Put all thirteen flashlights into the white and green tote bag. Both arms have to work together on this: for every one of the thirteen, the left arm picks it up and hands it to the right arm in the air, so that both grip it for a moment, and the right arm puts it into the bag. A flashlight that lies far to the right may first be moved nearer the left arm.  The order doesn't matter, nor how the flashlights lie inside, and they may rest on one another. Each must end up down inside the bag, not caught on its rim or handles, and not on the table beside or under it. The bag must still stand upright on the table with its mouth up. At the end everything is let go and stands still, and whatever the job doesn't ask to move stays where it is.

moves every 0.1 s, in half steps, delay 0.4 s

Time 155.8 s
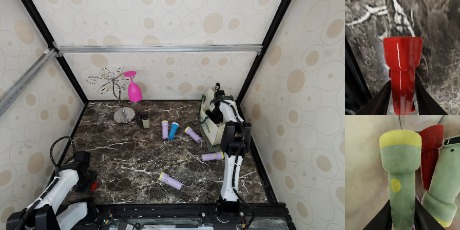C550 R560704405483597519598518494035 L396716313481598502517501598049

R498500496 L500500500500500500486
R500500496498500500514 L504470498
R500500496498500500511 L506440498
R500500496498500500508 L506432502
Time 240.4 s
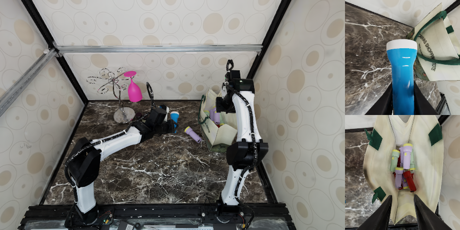C550 R566655387503594534600500493045 L506677380559561553579443477033

R502508504 L500514498
R502508502 L500514498
R502508502 L500512498
R500508502 L500512498
R500508502 L500512500
R502508502 L500510500
R500508502 L500504500
R500506502
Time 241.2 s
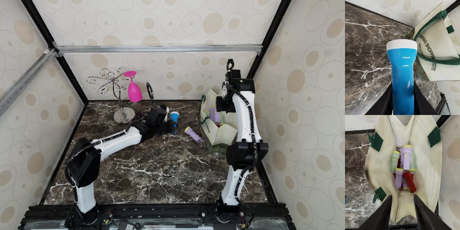C550 R566654388502594535600500493045 L506678380559561553579443477033

L502496500
L502496500
L500496502
L500496502
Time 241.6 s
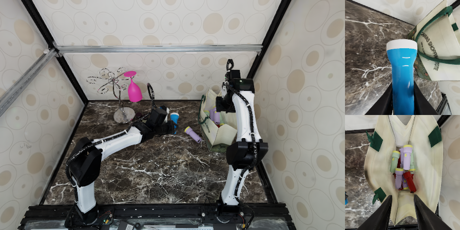C550 R566655388502594534600500493045 L506679380558563552580444478033

R478494496501498510530 L504482496501500488490
R453488493499496520530 L507468491500500476490
R429484489500492528515 L509454485500498466490
R415480484498490534500 L511432485501498458490
R410480478495490538500 L513404489507498449490
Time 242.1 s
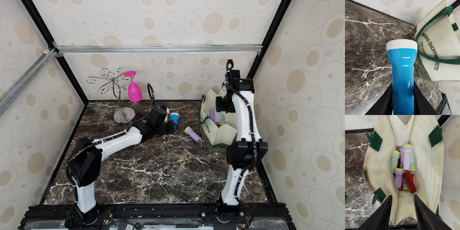C550 R566655388502594534600500493052 L506679380558563552580444478033

R410476476495492540500 L515386491508498445490
R410476476495492542500 L513382491508498443490
R408480474493492543500 L513388489506498445490
R408478472495492542500 L511394489506500445490
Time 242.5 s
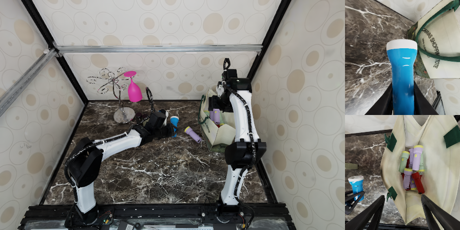C550 R557653388490593535599511498074 L507682377563560548575436482033

R408474472495492542500 L511396487506500445490
R408468472499492542500 L511394485506502445490
R408454474505492544500 L509392483504502446490
R410448474507494544500 L509386483506504445490
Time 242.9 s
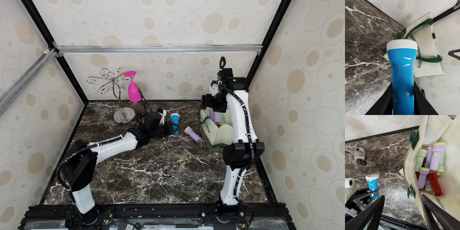C550 R544651387472590533596529503074 L508674375574546549560421484033

R410444476507494544500 L507386481506504445490
R410450480509494541500 L507386479506504445490
R409460484507494540500 L504388476506506445490
R435466488506496530500 L503400480507504457490
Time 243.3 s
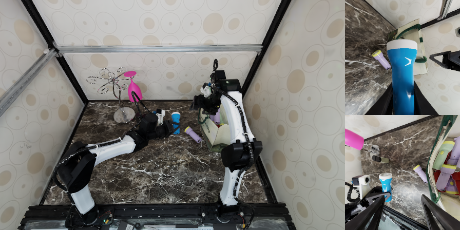C550 R531651385455585528589546505074 L510668373581532549543411487033

R446474500508498524500 L499414484510504467490
R456484503509498517500 L495426486510502477490
R458492501507498514500 L495436486511502483490
R468484496509498511500 L493444486511502485490
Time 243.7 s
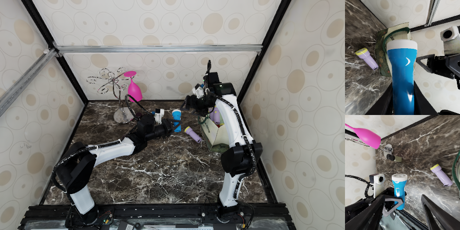C550 R518649383440576526580560507074 L512661372586517548525404490033

R474480498509500511500 L493446486511502487490
R480482499509500509500 L495452488509502489490
R480482497509500507500 L497466492508502493490
R480480495509500507500 L500486496
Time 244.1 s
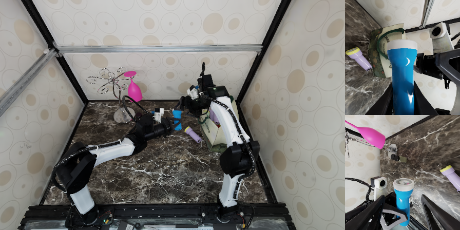C550 R511652384436572526576564508074 L512657372587511548518402490033

R484484495506500506500
R486486497506500504500 L502506500
R488486497506500504500 L502506502
R488490497506500504500 L502506502
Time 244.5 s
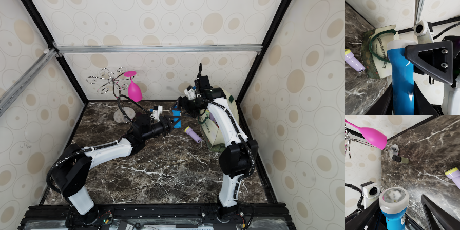C550 R508653385434571527575566508074 L511650371588504548513402485033

R494490496 L502506502
R498488494 L502506502
R500484494 L502506500
R500484494 L502506502
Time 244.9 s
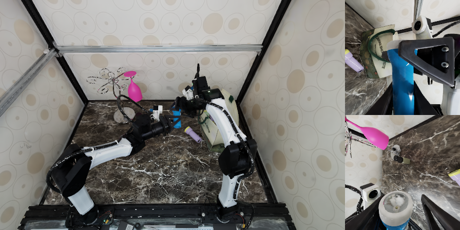C550 R505654386434570527574567509074 L511650371588504548512402485033

R499484492 L502506502
R499482492 L502506500
R499484492504500502460 L502506502
R502486496504500500460 L502506502
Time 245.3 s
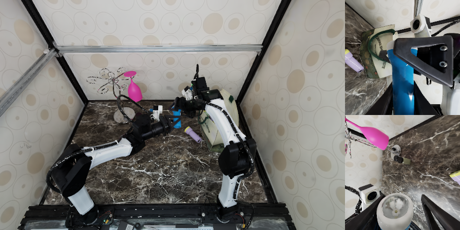C550 R505654386433569527574567509074 L511650371588504548512402485033

R502494498502500500478 L500506502
R504502502500502498487 L498506504
R504502502500502498487 L498506506
R504502502500502498487 L498506504
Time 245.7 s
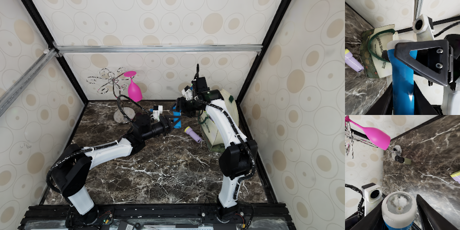C550 R504653385433568528573568511050 L511650370588504547512402485033

R504502502 L498506504
R504502502 L498504504
L498504504
L498504504
L500504504
L500504502
L500504502
L500504504
L500504502
L500504502
L500504502
L498504502
L500504502
L500504502
L500504502
L498504502
L498504502
L500504502
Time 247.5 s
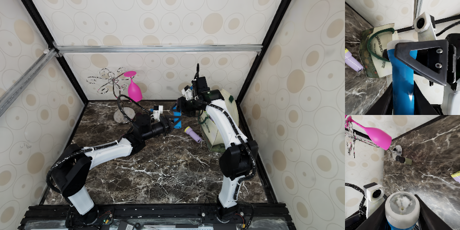C550 R504652385432568528573568511046 L511650370588504547512402485033

L500504502
L500504502
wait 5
L500504500500500500516
L500504500500500500516
L500502498498500500512
R492492499500496506490 L501490492
R490490501502496506490 L501484490502506494500
R490490501502496506490 L501484490502506494500
R508486505504498502490 L479484479502504494523
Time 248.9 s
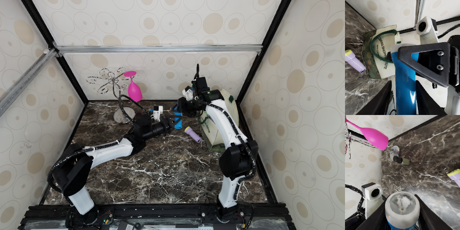C550 R506653385435570529575565509046 L511652371587506549515402485048

R527482510506500496490 L460484467502504496523
R543478515507502487490 L437488458502504504511
R557480518509504483490 L423480459509502509500
R566490524508506477490 L421494465512502525500
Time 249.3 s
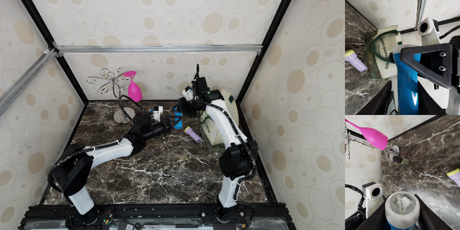C550 R506654385435571529575565509046 L511653371587506549515402486053

R568510523502506474490 L430518467513502539500
R568516521500506472490 L440534468511506547500
R568520523500506472490 L442548468510506553500
R570522521500506472490 L442556468510508557500
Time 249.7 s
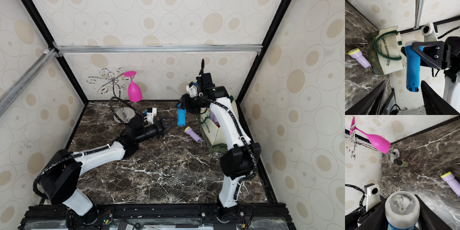C550 R511647386438570534577563512046 L502650367587507549517403484070

R570520523500506472490 L442554470510508557500
R572520525500506470490 L440546470512510557500
R572520525500506470490 L440536472512510555500
R572524525500506470490 L438524472514512553500
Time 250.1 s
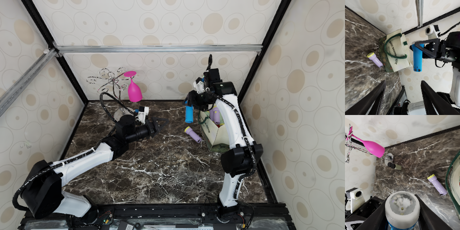C550 R521644389446575540583554512046 L493651364584520550536410477070

R572526523500506472490 L436522474514512553500
R574526523500506472490 L434524475514512555500
R574526525502506472490 L434526475512514555500
R574524527502506472490 L432528473512516555500
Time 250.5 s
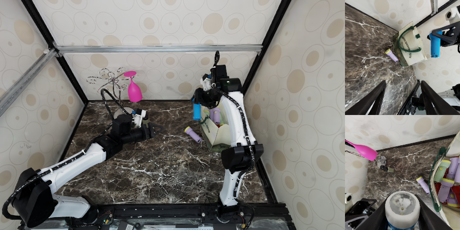C550 R531642392456578545589544511046 L484658360578540548557424471070

R572526529502506472490 L430526473510516555500
R574524531504508472490 L430524471510516553500
R574526531502508472490 L430522471508518554500
R574526531504508472490 L430522471508520554500
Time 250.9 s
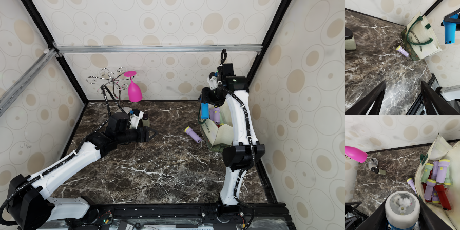C550 R541642394467581549594533509046 L476661358569556547572442462070

R575526535506506472490 L428522471506520554500
R556524530504504478490 L446516478505514540500
R552522530504504478490 L448514478502514536500
R548518529505504480490 L452510479502514534500
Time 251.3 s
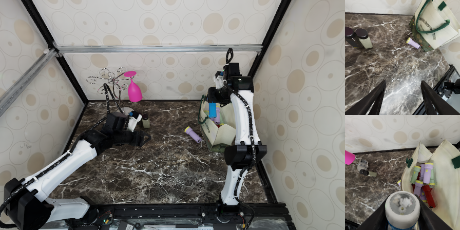C550 R551642396478582552597522507046 L467665355556570544581464454070

R550520529505506482490 L453506481502514532500
R542520525503506486490 L465504484502510524500
R538520521501506486490 L467506486501508520500
R532512522503504486490 L469504486499506518500
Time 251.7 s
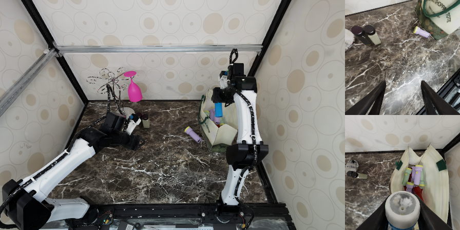C550 R559643398486582555599513506046 L460668352545579542582481447070

R531512520503504488490 L469502488499506518500
R534514522503504488490 L471502488499506518500
R535514520503504488490 L473502488501506516500
R535514520503504488490 L473504488499506516500
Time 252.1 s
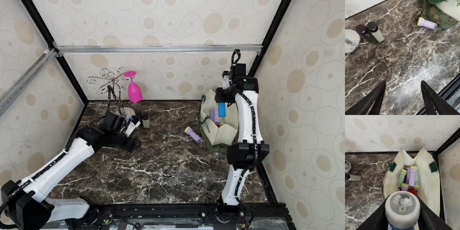C550 R563644400491582556600508504046 L456670351538583540581491442070

R529512518503504490490 L475502490499504514500
R523510516503504492490 L479500491499502510500
R517508513501504492490 L485498493498500506500
R515506511502504494490 L488496495
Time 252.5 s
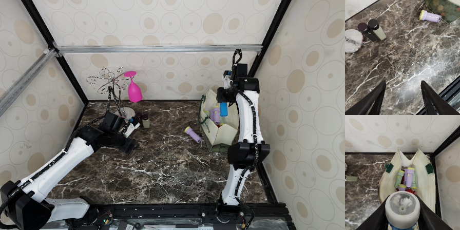C550 R566645401494582557600505504046 L453670350533586539579497439070

R515504511502504494490 L490496495
R513504511502502494490 L492496495
R513504509 L494496494
R509506509 L496496496
